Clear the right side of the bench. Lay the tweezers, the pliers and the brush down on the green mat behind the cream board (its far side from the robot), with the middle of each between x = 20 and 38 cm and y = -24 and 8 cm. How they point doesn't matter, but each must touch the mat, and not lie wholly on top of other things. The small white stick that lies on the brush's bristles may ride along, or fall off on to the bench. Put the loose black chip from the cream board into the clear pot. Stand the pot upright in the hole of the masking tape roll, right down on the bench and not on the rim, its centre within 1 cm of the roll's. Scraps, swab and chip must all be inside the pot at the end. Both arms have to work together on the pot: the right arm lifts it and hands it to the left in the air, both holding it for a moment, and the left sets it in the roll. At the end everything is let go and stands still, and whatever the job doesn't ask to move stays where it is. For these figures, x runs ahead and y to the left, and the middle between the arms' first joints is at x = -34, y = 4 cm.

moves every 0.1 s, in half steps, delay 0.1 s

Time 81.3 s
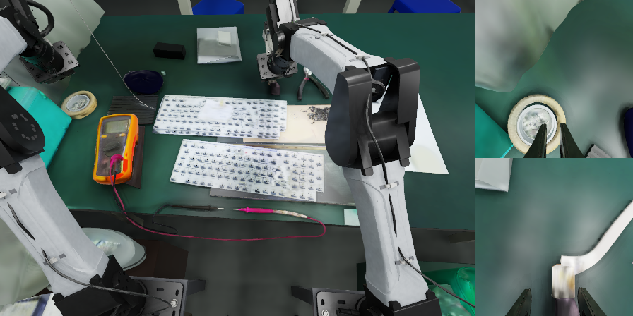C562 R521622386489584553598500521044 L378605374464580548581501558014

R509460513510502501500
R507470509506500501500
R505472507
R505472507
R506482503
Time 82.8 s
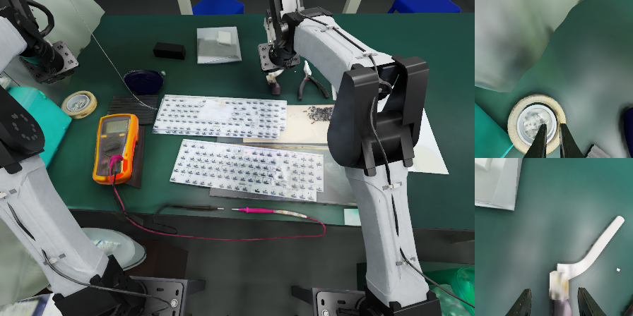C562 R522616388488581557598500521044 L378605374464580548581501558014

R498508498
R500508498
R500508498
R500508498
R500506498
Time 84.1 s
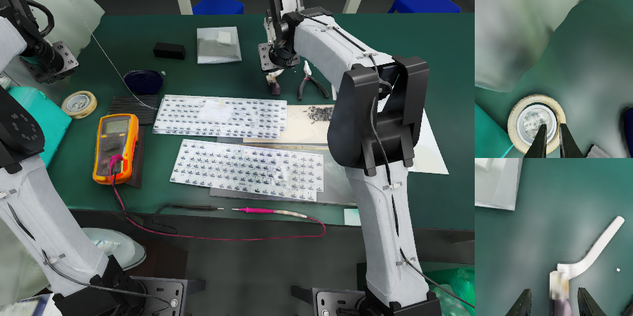C562 R522616388488581557598500521044 L378605374464580548581501558014

done
